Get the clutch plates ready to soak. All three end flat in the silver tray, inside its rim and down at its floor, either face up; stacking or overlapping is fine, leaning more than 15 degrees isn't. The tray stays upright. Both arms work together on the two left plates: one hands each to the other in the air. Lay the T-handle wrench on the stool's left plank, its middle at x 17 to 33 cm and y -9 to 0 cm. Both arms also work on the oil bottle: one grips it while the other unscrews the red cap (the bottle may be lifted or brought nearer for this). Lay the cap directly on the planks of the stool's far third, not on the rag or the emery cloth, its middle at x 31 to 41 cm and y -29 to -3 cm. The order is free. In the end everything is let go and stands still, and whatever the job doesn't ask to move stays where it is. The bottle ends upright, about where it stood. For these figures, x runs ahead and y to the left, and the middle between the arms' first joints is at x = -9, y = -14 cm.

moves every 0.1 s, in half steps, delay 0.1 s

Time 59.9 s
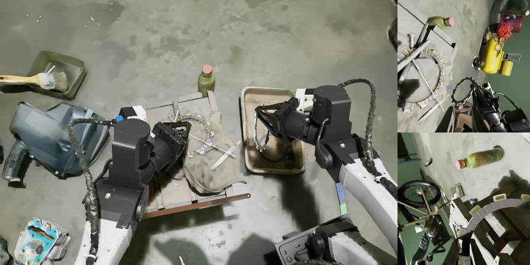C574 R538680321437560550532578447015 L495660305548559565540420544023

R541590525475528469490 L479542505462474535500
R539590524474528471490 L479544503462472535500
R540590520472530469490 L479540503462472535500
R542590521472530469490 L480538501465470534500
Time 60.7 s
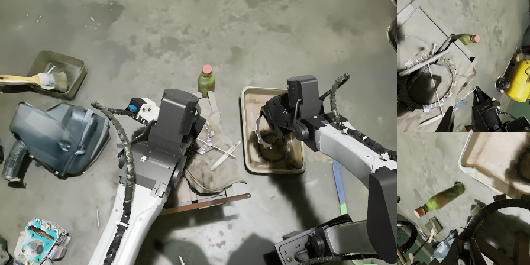C574 R548705331470585544535553423015 L497663310516582554547445569023

R553592504465536462490 L478538490471470543500
R553594500464536461490 L476536486473472544500
R557594495462538460490 L473538482473472547500
R559592491462538460490 L471540478474474550500
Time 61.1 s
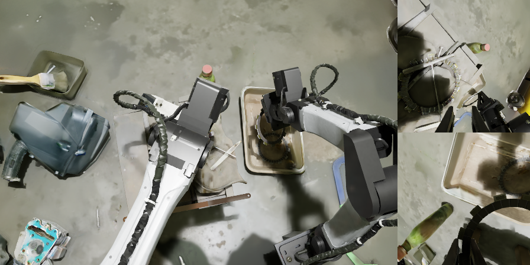C574 R553718336490593535530537412015 L499665311497588548546458579023

R561592485460538459490 L471544475474478550500
R559592480460538459490 L467546473474480550500
R557596473462534460490 L466550472474484545500
R557596466464532461490 L465552474477486542500
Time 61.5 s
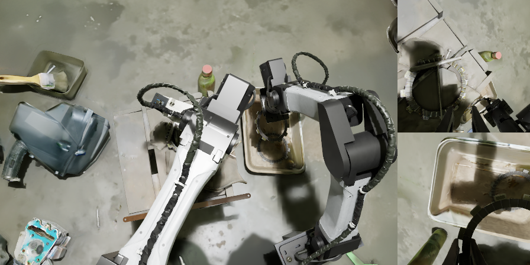C574 R558730342509597523519521404015 L501669312479589541545472585023

R554596459467526463490 L465548474478490533500
R551594457469524464490 L467542478479492527500
R546594454473518468490 L472528481484496520500
R541594453474516471490 L474518485489496517500
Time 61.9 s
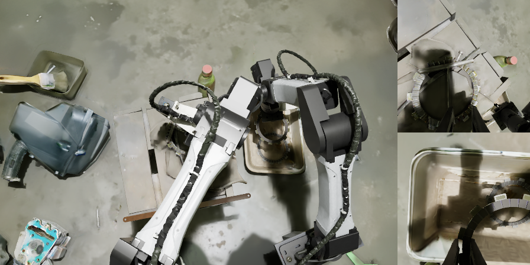C574 R562745344523596512509510401015 L499674310469589534544482588023

R537590448476512474490 L476516486490498515500
R533580450481510478490 L477516487490498515500
R531564451482508481490 L478516485490498515500
R527552456485506483490 L478516485490498515500
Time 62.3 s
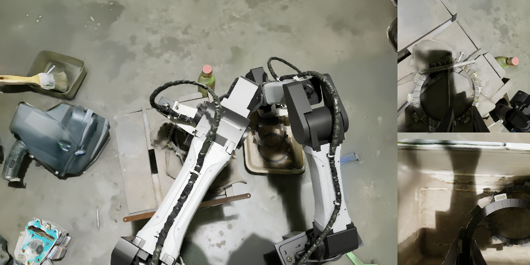C574 R565758342531595506505504400015 L499674310468588534544482588023

R526544462487504487490 L480516487489498512500
R525538459487504487490 L485514490492498509500
R525536456485504487490 L492510494494498506500
R525532456485504487490 L496500499
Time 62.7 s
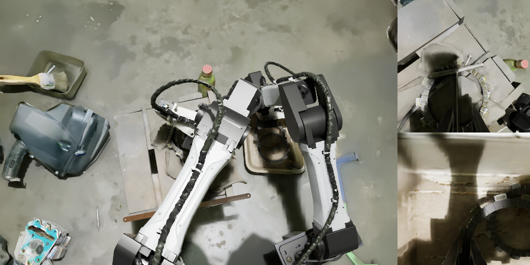C574 R565763342532595505504504400015 L497677308463588530544489589023

R524530453485502487490 L499494502
R525530452485502487490 L499494502
R525532452485502487490
R524530453485502487490
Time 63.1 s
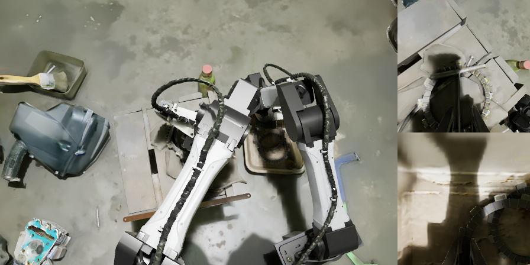C574 R565766342532594505504504400015 L496677308462588529544490589023

R524524453485502487490
R523518455486502488490
R523514455486502488490
R523514455486502488490
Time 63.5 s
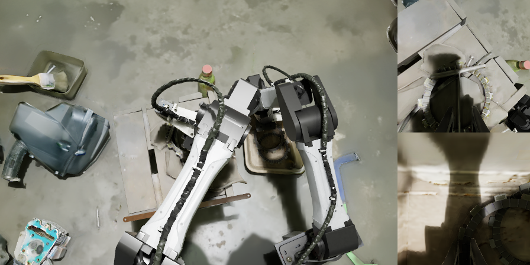C574 R565767342533594505504504400015 L496677308462588529544490589023

R523514451485502487490
R523514451485502487490
R522514450483502489490
R518512455484502492490
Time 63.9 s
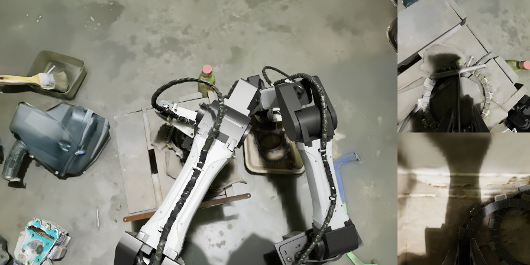C574 R566768341535594505503504400015 L496677308462588529544490589023

R511506469489502495490
R504500486
hold
hold
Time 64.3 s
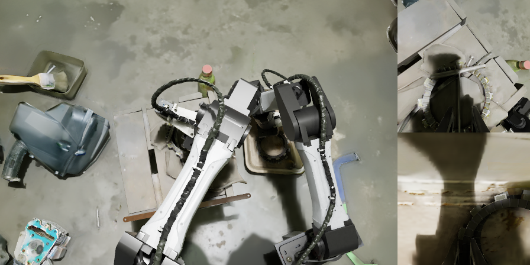C574 R568769336538593499503498400015 L496677308462588529544490589023

R498498503
R498498506
R498498503
R498498503
R498498503
R498498503
R499498504
R498498503
R498498503
R499498504
R498498503
R498498503
R498498503
R498498503502500501519 L498502499497500501500
R499498504502500501519 L496508499494500501500
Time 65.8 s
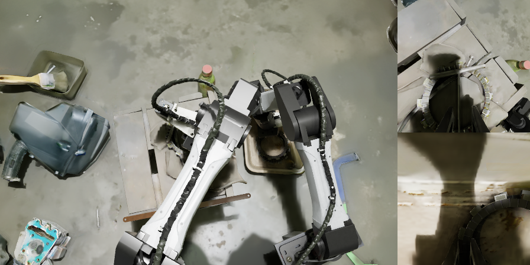C574 R569769335538593498502497400016 L497677308462588529544490589023

R498498503500500500516 L494510498493500503500
R498498503 L495514497492500504500
R498498503 L494520498491500503500
R498498503 L494522498491500503500
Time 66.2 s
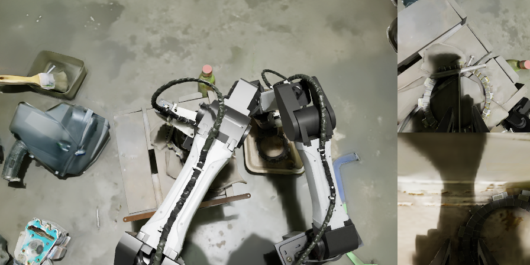C574 R569769335538593498502497400033 L496677308462588529544490589023

R498498503 L494530498489500505500
R498498503 L493536500489498505500
L491536499488498507500
L491542499488498507500
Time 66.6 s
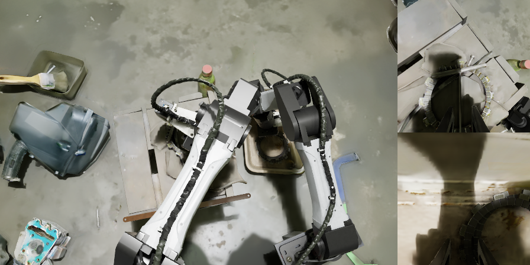C574 R568769336538593499503498400033 L496677308462588528544490589023

L490546501488498507500
L490546501488498507500
L490550501489498505500
L490556501488498507500
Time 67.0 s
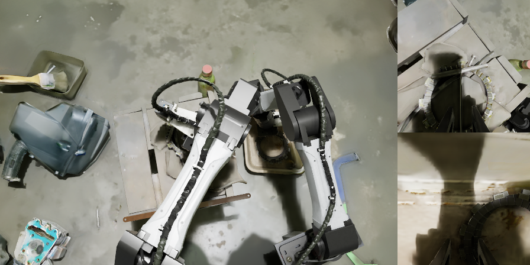C574 R568769336538593499503497400033 L496677307461588527544491589023

L493554500489500505500
L493550503491500503500
L493552503491500503500
L495546504493498503500
